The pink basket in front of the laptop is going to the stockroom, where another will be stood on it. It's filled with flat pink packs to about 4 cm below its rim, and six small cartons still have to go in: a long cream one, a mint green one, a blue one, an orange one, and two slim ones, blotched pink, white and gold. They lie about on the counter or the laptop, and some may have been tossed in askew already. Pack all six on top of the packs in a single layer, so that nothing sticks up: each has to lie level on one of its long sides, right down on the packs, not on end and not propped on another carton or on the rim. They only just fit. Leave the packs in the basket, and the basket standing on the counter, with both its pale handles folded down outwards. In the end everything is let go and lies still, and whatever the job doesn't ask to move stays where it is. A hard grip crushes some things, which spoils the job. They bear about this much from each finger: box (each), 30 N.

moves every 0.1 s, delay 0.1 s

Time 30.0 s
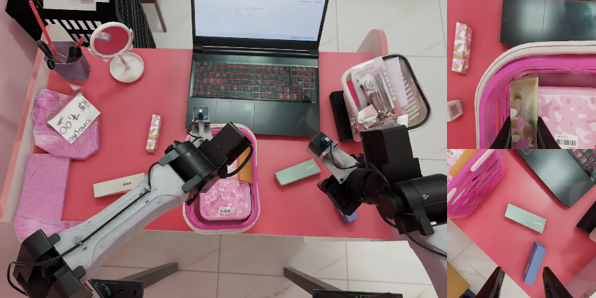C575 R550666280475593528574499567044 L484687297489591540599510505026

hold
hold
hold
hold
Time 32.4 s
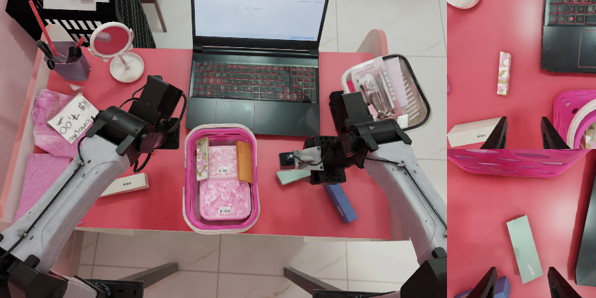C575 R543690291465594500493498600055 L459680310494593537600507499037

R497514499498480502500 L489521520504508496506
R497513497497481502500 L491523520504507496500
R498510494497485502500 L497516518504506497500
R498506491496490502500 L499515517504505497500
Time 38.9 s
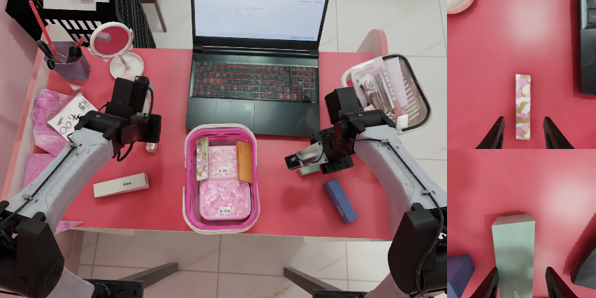C575 R555704300489599502474495596050 L448698320502592540599502490043

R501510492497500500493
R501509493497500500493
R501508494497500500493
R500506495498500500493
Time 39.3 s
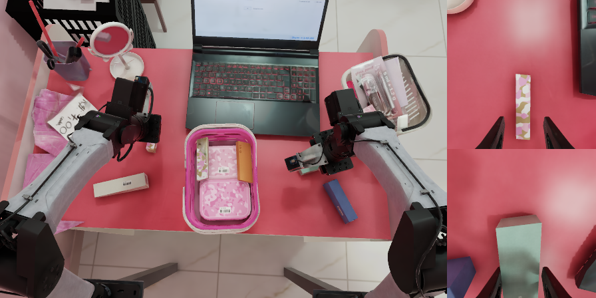C575 R556706299489599501474496597040 L448698320502592540599502490043

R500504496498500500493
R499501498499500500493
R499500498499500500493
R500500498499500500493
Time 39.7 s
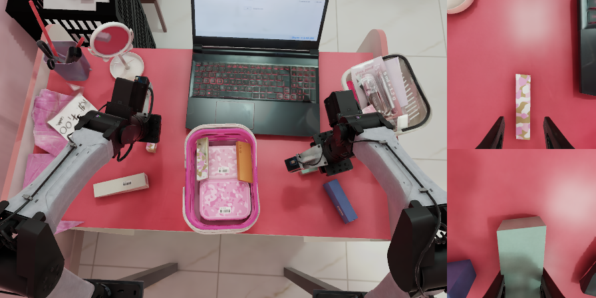C575 R556707298489599500474497597034 L448698320502592540599502490043

R500500498499500500493
R500500498499500500495
R500500498499500500495
R500500498499500500506
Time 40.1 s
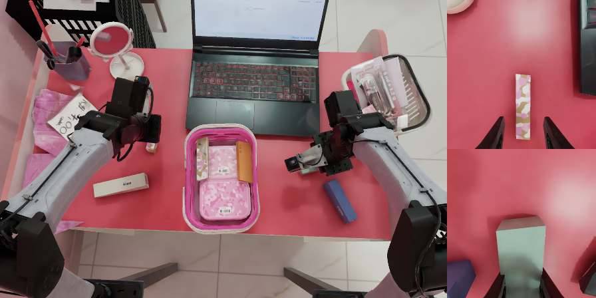C575 R556707299489599501474497597033 L448698320502592540599502490043

R500500498
R500500498
R500500498
R500500498
R500500498
R500500498
R500500498
R500500498
R500500498
hold
R500500498
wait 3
R499500502
R499500503
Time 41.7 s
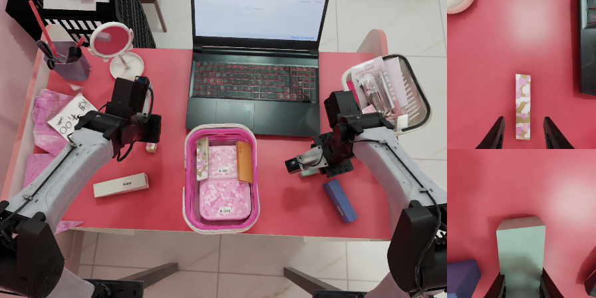C575 R556707297490599498474499597033 L448698320502592540599502490043

R499500503
R499500503
R499500503
R499500503
R500500503
R500500503
R500500503
R499500503
R494479500
R489457497501501500500
R478440491501504500500
R466427487502504501500
R459423480502505501500
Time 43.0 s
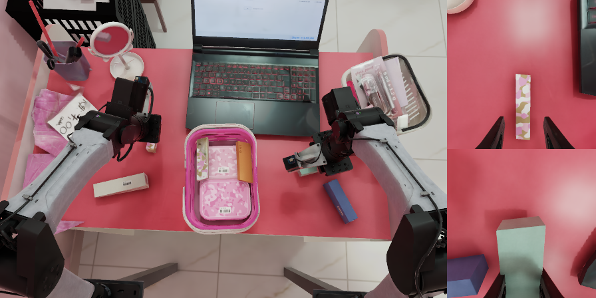C575 R551697296490599498477500597033 L448698320502592540599502490043

R459426474500507501500
R459434471499509500500
R458440468498510500500
R459455468498511500500
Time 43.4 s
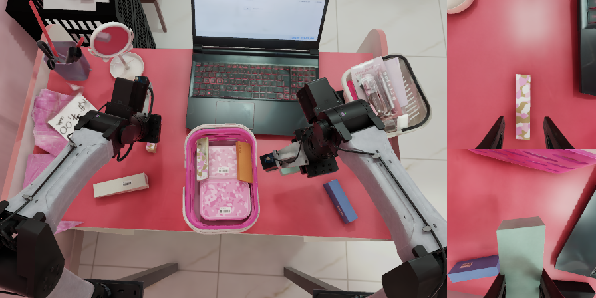C575 R536680291490599499481499598033 L448698320502592540599502490043

R461468470499511501500
R463478472500511501500
R475481482501509501500
R471481484503508503500
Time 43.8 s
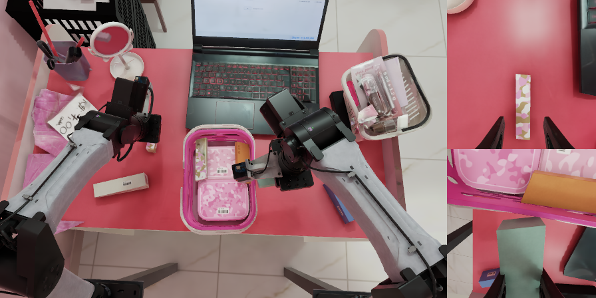C575 R525676282493600495489504599033 L448698320502592540599502490043

R465481485504508504500
R457481483504507504500
R463481488505505505500
R462483490504506505500
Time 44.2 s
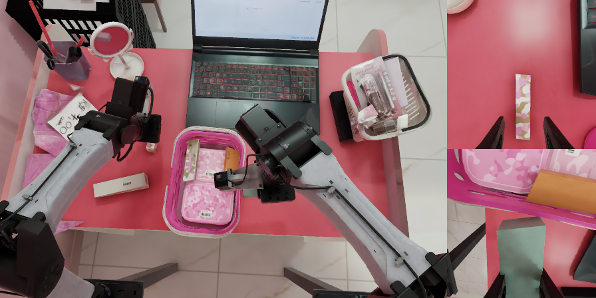C575 R515674275494600496494503600033 L448698320502592540599502490043

R462487490503508505500
R460489489503508504500
R466491489502506503500
R471493492502506503500
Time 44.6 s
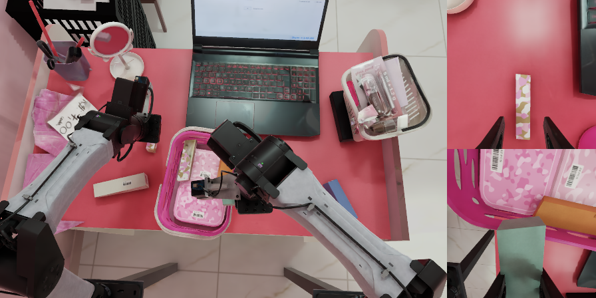C575 R505673271492600497499503600033 L448698320502592540599502490043

R475493496502506503500
R477493496502505503500
R478493497503504503500
R481493497503503503500
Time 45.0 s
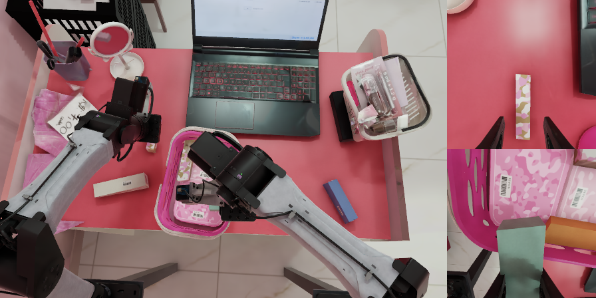C575 R499674268492600497505503600033 L448698320502592540599502490043

R483492499503502503500
R484492501503502504500
R484492501503501504500
R484492500503501503500
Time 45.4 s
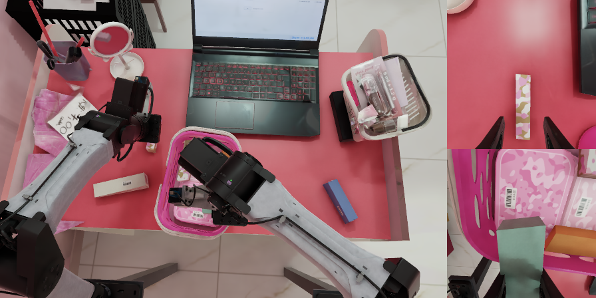C575 R497674267492600497507504600033 L448698320502592540599502490043

R484492500503500503500
R487492501503500503500
R491492501503500503500
R493492502503500503500
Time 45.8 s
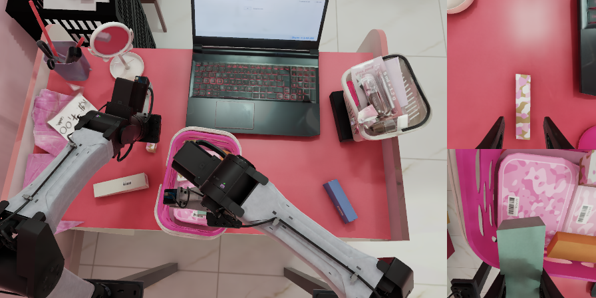C575 R495675266492600497508504600033 L448698320502592540599502490043

R493492502503499503500
R493492502503499503500
R493492502503499503500
R494492503503499503500
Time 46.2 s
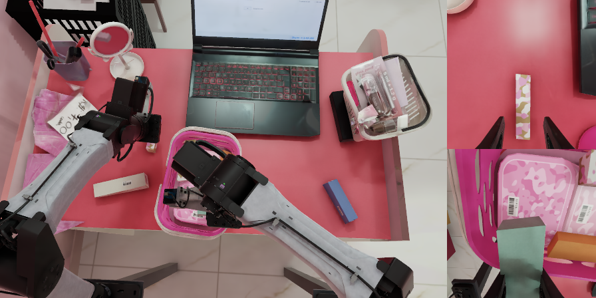C575 R494675266492600497508503600033 L448698320502592540599502490043

R495493503503499502500
R497495502
R499497501
hold
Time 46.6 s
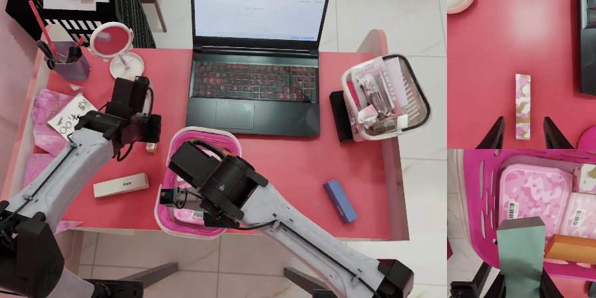C575 R493673266490599499508502600033 L448698320502592540599502490043

R501499501
R501499501
R501499501
hold
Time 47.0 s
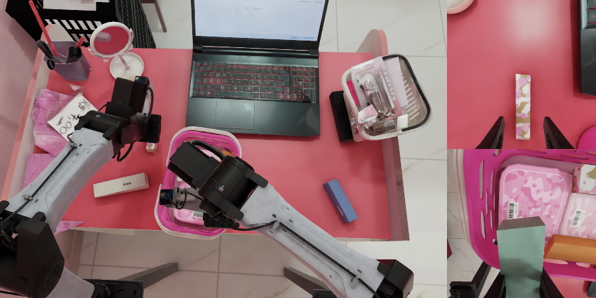C575 R493673266490599499508501600033 L448698320502592540599502490043

hold
R488495498500505501500
R478491497499509501500
R472491496499511501500
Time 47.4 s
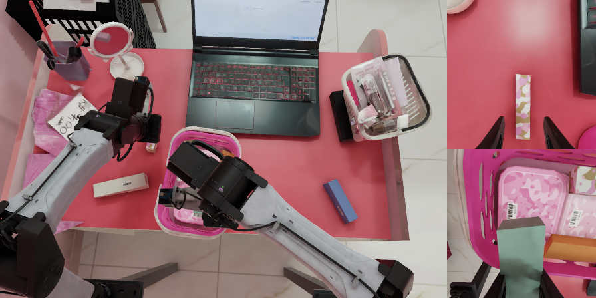C575 R490670267487599502510499600033 L448698320502592540599502490043

R482501495497509498500
R490510494495509495500
R493513495495509495500
R491511496496508496500
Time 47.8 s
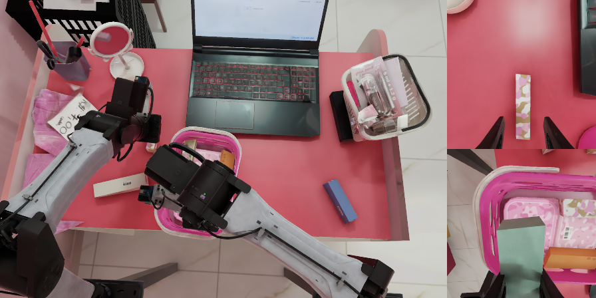C575 R483668266486599502516500599033 L448698320502592540599502490043

R491510496497507497500
R492509497498506497500
R493509498498506497500
R493510498498506497500
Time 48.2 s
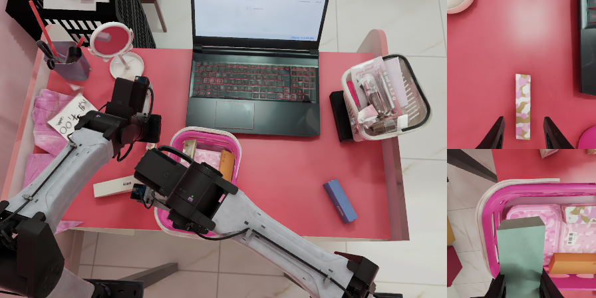C575 R479669265486599502522501597033 L448698320502592540599502490043

R493511498497505497500
R494510498497505497500
R497509498498504497500
R500509498498502497500
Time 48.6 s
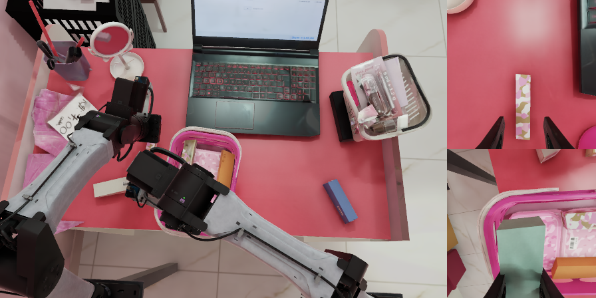C575 R477670265486599503526501596033 L448698320502592540599502490043

R502509498498501497500
R502508498498501497500
R502508499498501497500
R502508498498501497500
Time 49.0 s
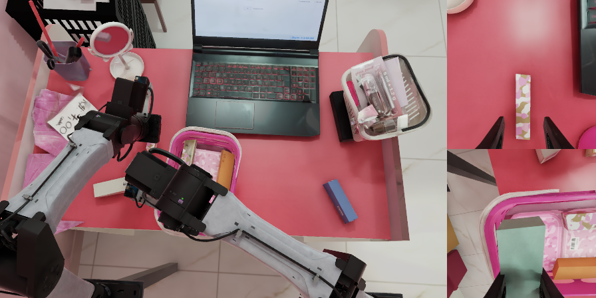C575 R477670265487599503527501596033 L448698320502592540599502490043

R502508499498501497500
R501506499
R501504500
hold
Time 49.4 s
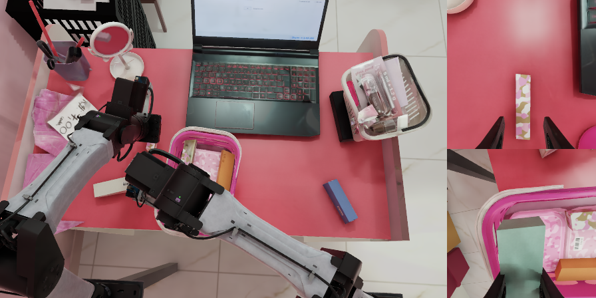C575 R477672264489599501528502596033 L448698320502592540599502490043

hold
R499498500
R499498500
hold
hold
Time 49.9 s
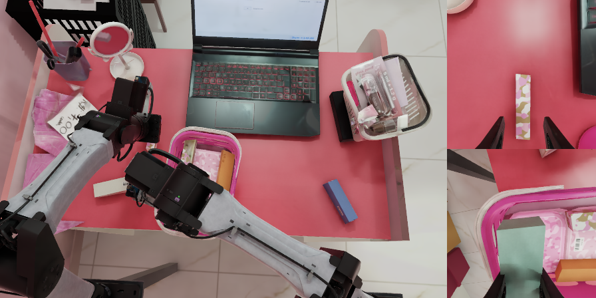C575 R477672265489599501528502596033 L448698320502592540599502490043

hold
R500502500
R501505500
R501508500501499500500
R502511499
R501506500
R500502501503499502500
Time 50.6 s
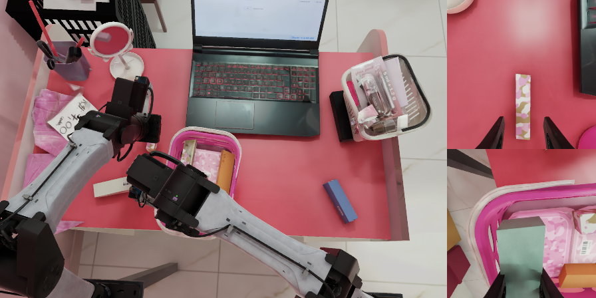C575 R477677264492600500528503596033 L448698320502592540599502490043

R499498501503499503500
R500499501503500503500
R500498500502500504500
R500497501502500504500
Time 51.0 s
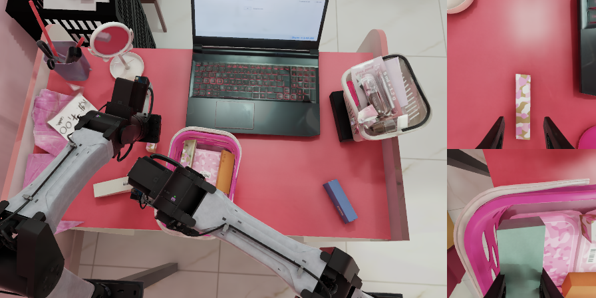C575 R477680264493600500528502596033 L448698320502592540599502490043

R500496500503499504500
R499495499503499504500
R500496498502500504500
R499496498502500504500
